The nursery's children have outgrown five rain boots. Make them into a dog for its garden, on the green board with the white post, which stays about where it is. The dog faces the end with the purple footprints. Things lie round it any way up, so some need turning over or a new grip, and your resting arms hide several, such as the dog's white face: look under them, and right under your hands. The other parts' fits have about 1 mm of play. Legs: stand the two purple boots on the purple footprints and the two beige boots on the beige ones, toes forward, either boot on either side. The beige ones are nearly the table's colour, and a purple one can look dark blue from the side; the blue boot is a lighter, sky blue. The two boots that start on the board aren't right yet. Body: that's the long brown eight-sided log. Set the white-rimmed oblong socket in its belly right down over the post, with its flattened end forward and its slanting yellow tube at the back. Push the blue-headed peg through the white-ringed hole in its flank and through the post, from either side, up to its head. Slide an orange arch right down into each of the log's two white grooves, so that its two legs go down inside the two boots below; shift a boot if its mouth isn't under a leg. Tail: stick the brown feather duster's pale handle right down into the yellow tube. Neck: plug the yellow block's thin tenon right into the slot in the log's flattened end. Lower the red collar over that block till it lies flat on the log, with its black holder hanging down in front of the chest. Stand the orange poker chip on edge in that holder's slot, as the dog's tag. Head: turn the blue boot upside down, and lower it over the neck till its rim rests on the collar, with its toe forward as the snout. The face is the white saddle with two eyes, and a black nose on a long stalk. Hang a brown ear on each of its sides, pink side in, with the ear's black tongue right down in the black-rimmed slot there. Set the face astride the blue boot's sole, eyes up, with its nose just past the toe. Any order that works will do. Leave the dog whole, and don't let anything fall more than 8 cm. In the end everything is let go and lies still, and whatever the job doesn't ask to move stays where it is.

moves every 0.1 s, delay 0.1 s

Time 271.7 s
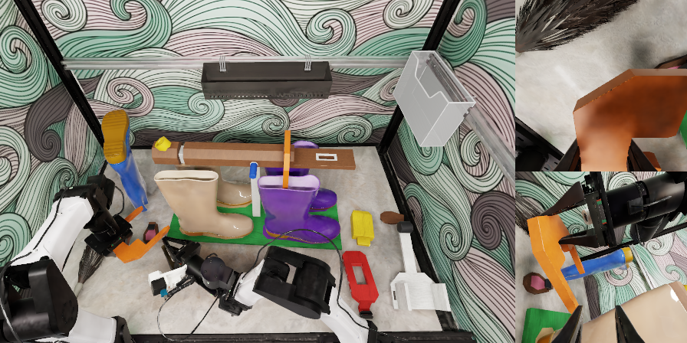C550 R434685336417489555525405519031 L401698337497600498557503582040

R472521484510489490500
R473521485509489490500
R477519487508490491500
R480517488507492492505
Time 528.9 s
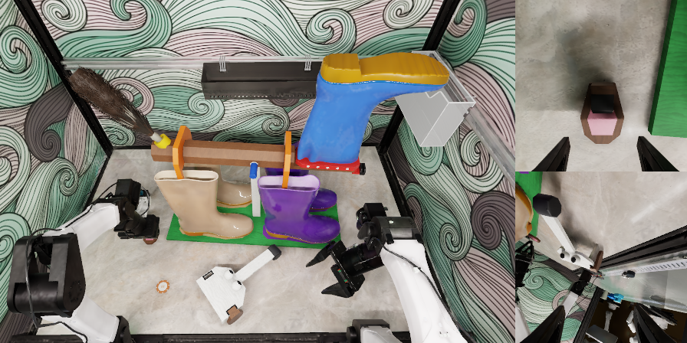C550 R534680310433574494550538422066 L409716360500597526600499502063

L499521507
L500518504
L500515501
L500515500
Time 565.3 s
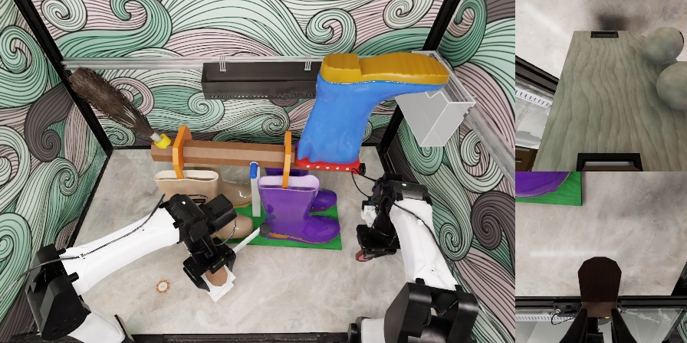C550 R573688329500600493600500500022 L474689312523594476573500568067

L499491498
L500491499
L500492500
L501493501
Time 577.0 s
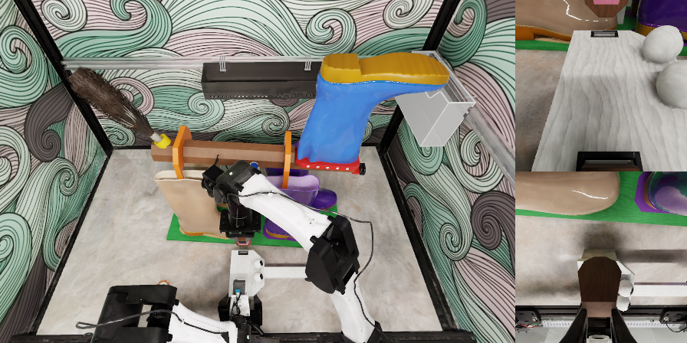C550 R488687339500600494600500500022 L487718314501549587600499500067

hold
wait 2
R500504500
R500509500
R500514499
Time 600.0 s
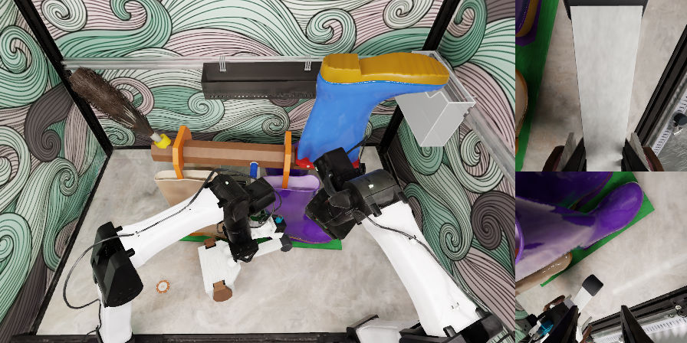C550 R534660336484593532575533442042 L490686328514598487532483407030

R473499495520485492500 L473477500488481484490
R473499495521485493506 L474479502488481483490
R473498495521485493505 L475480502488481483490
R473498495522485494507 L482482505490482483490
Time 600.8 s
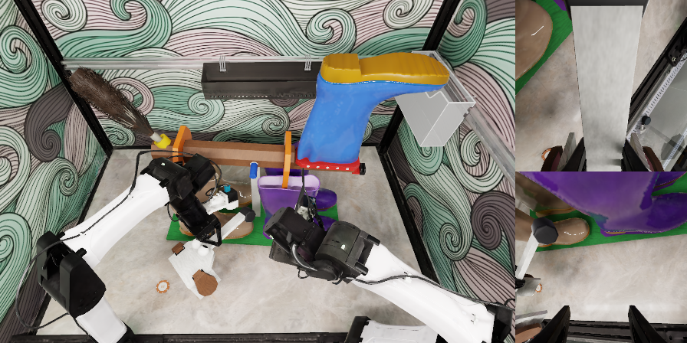C550 R515665324479583551595530491057 L472678333540590480558459430030

R470496492523484496505 L506493495499500493490
R471496490523485497507 L505493496500500493490
R471495490522485497505 L504493497500500494490
R470494488522485498506 L503494497500499495490
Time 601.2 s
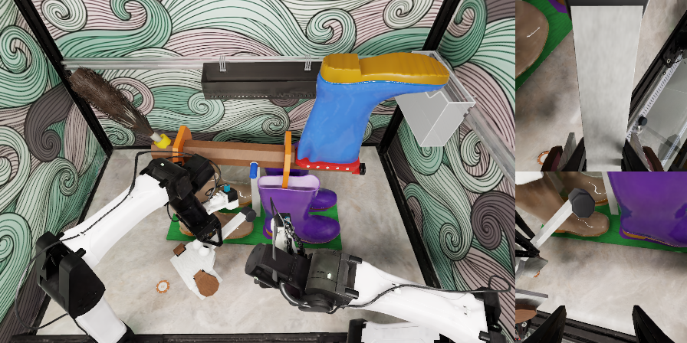C550 R505668317472576559596522517065 L473677333542588480557456430030

R469494487522484498500 L502496499500499496490
R468497485522484497506
R468499485522484497500
R466499484522484497506
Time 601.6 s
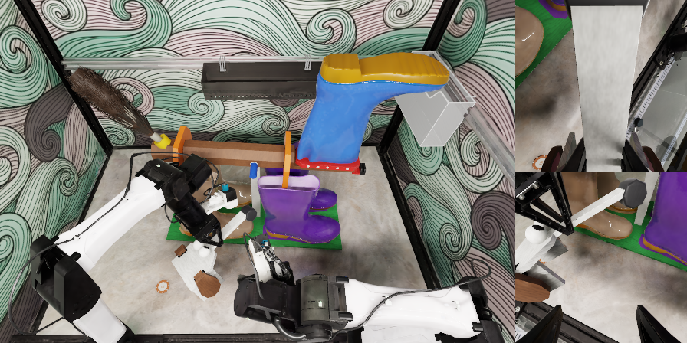C550 R496669309462567564590512541072 L474676332546586480556454431030

R466499484522484497505
R475495491517490500500
R476495493515491501505
R477495494514492501500
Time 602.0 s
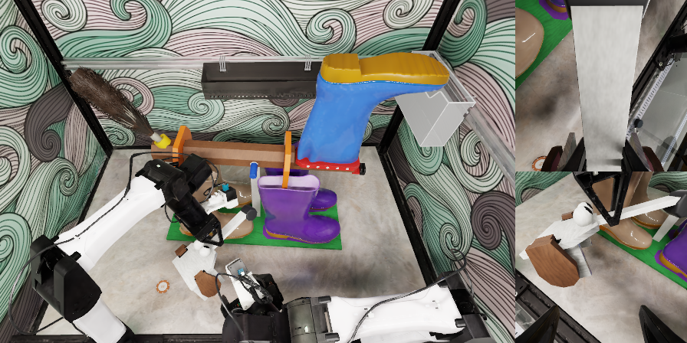C550 R488672303454559566582499558078 L474676332547586480556454431030

R476498492513492500500
R480498494511493500500
R483497497510495501500
R485497499509497502500
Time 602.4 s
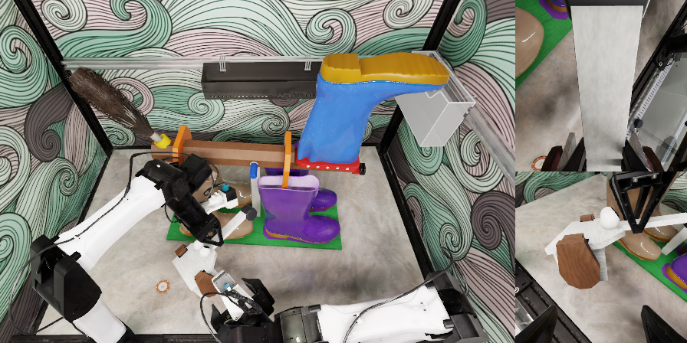C550 R482674300449554567575491565081 L474676332547586480556454431030

R486498499509497502500
R487499499508498501500
R488498500507498502500
R487498500507498502500
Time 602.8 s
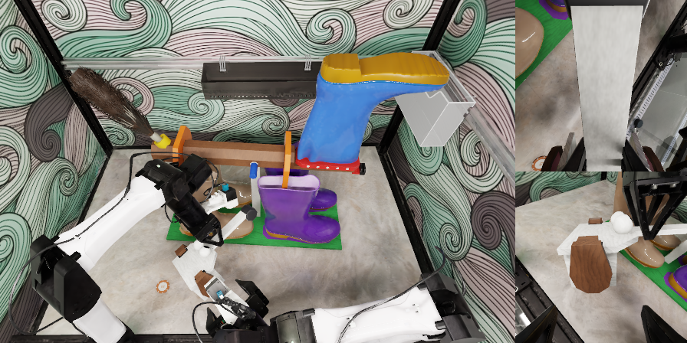C550 R479675299446551567572485568081 L474676332547586480556454431030

R488498499507498502500
R491497500505499502500
R494496500504500503500
R496495501503501503500
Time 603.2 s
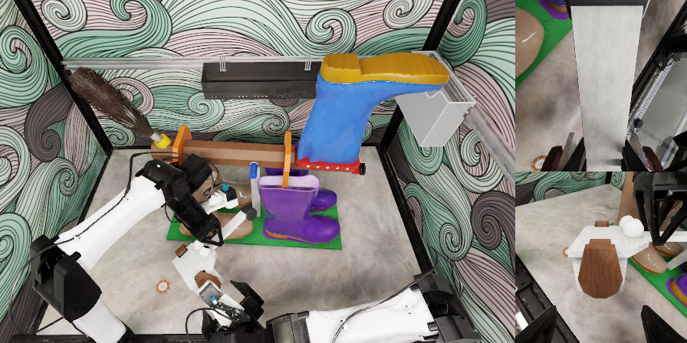C550 R477676298445549567569482570081 L474676332547586480556454431030

R497496501503502503500
R497496501503502503500
R497496501502502503500
R498497501502502503500
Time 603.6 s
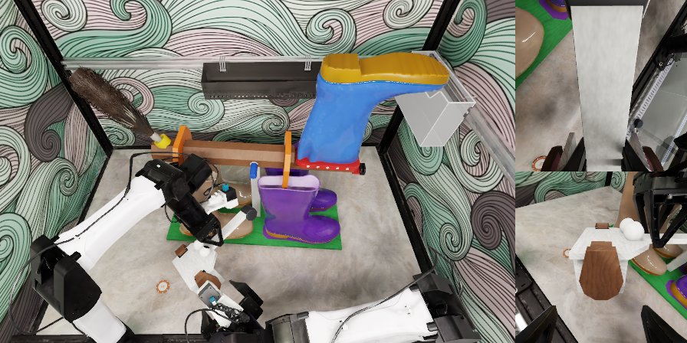C550 R476675298445548568569482570081 L474676332547586480556454431030

R499498501
hold
hold
hold
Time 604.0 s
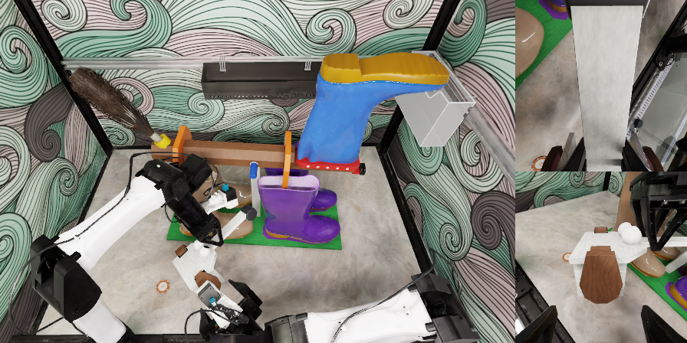C550 R476674299444546569571482568081 L474676332547586480556454431030

hold
hold
R494506508
R489511515
R486512516
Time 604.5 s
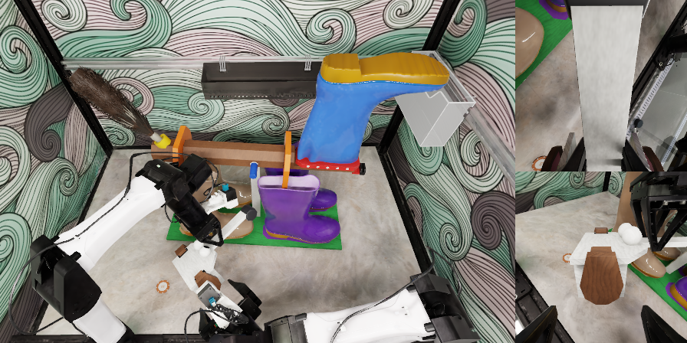C550 R475675299445545570571482568081 L474676332547586480556454431030

R486511516499498499500
R485506512499497501500
R486505511498497501500
R490504507498497501500
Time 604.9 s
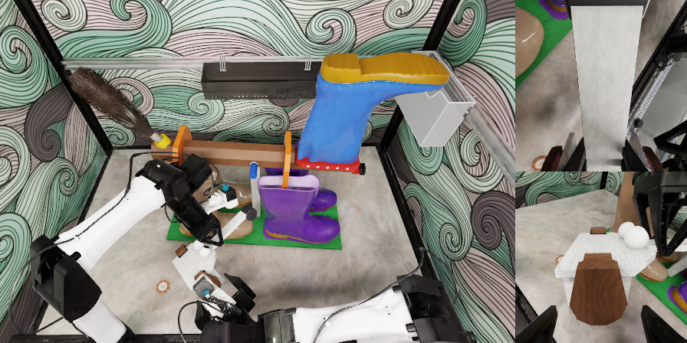C550 R472679304446545571572480567081 L474676332547586480556454431030

R491503506498497501500
R491502505498497501500
R491504507
R492505507
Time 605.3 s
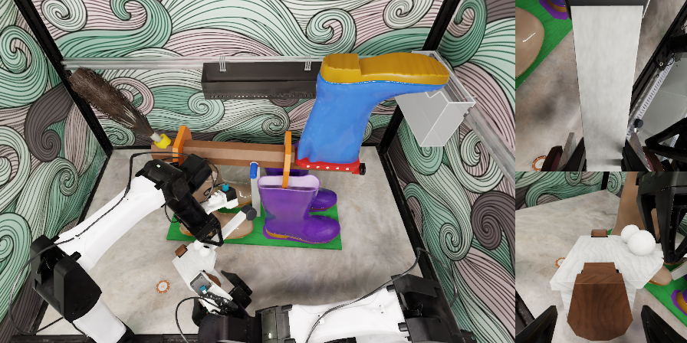C550 R470680306446545571571481567081 L474676332546586480556454431030

R493503505
R494502504
R494502503
R495502504
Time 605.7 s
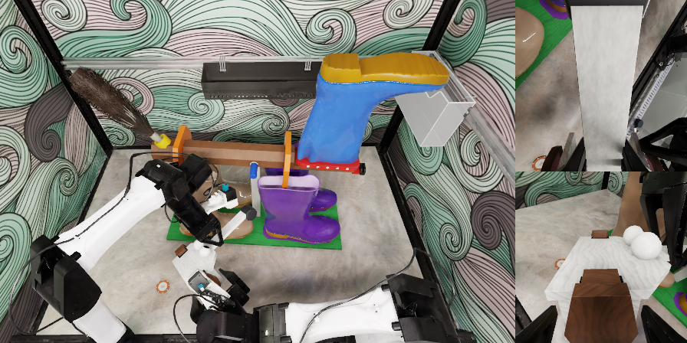C550 R469681308445545570571481568081 L474676332546586480556454431030

R496502503499498500494
R496501503499498500494
R497501502
R497501502
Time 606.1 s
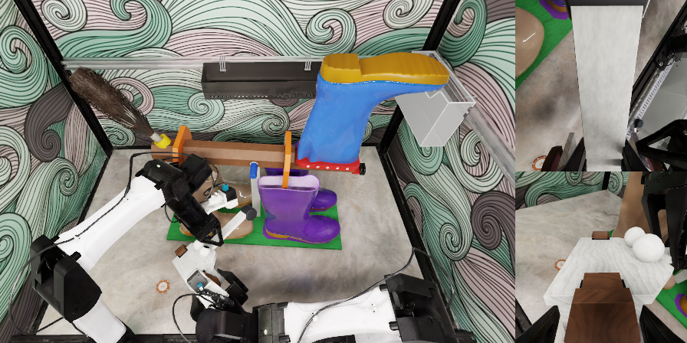C550 R468681308445545570571481568076 L474676332546586480556454431030

R498501502
R498501502
R498501501498499500489
R498501500499499500489
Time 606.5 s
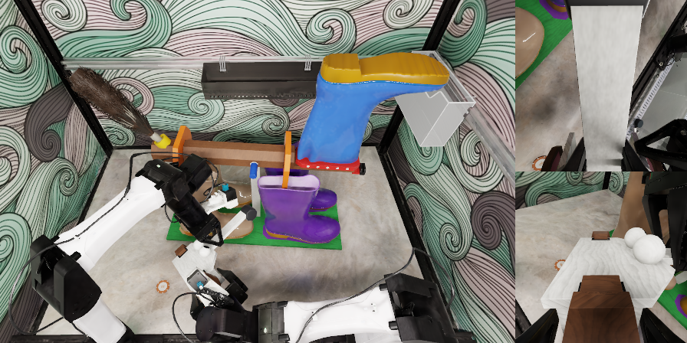C550 R468681309445546570570481568073 L474676332546586480556454431030

R499500500499499500494
hold
hold
hold
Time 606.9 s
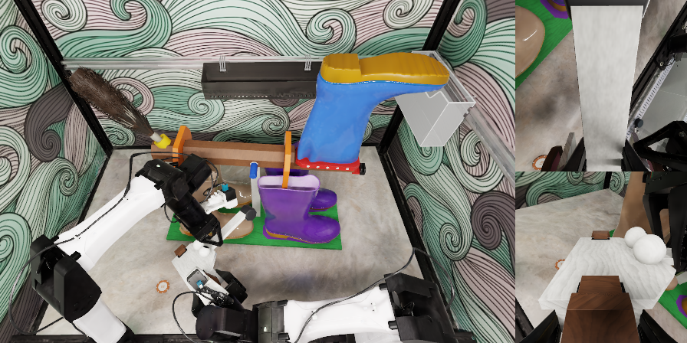C550 R468682309444546569570481569067 L473676332546586480556454431030

R499500499500500500460
R499500499500500500460
R500500500500500500460
hold
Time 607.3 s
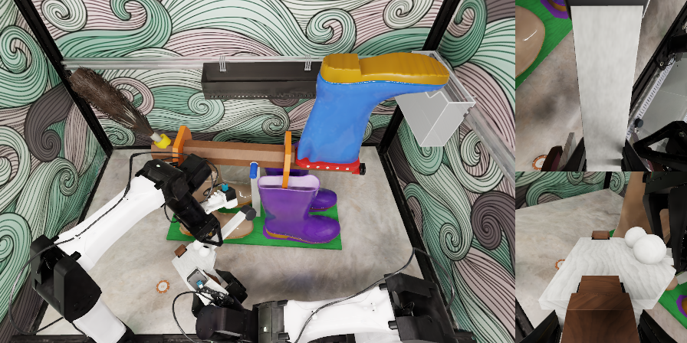C550 R468682309444546569570481569067 L473676332546586480556454431030

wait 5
L501500500500500500521
L501500500500501500521
L500500500500500500518
R501496501
R501493502501502502490
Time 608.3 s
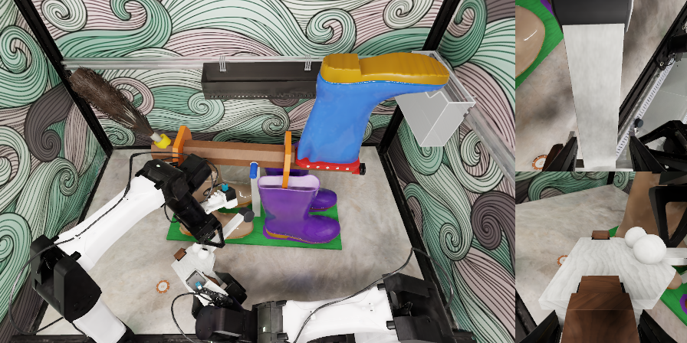C550 R467683308444548567568481571067 L473676332546586480556454431049

R501493502502502502490
R501493502502502502490
R500493502502502502490
R500494502501502502490
R500494501
R499494501
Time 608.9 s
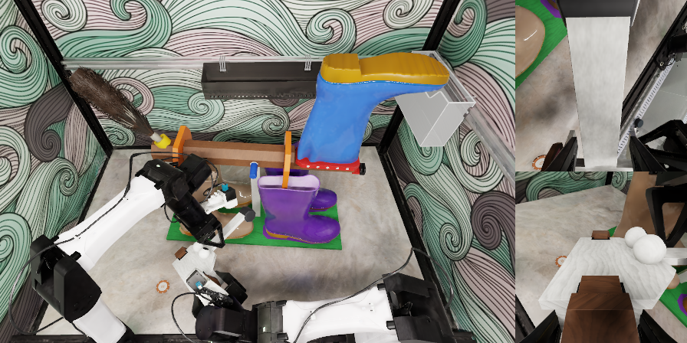C550 R468683308445548568569480570067 L473676332546586480556454431049

R499495500
R499495500
R498495500
R498496500
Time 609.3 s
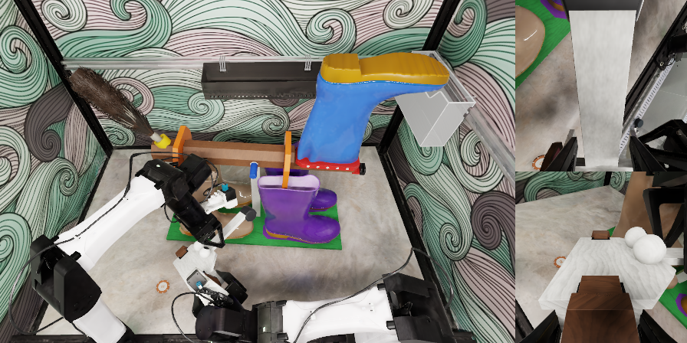C550 R468683309445547569569480569067 L473676332546586480556454431049

R498496500
R499496499
R499498500
R500498500
hold
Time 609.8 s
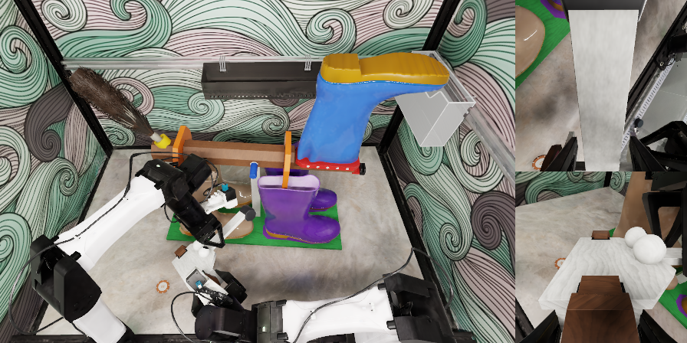C550 R468682309445547569570480569067 L473676332546586480556454431049

hold
hold
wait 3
L497492502
L493484503
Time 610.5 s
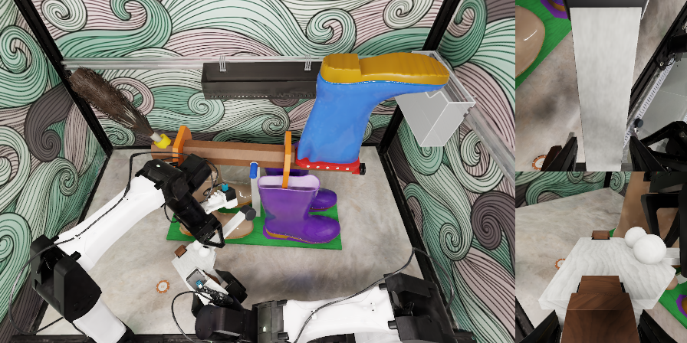C550 R468682309445547569570481569067 L473676332546586480556454431049

L490477505
L487476507
L478477501498496499500
L471479494495491499500
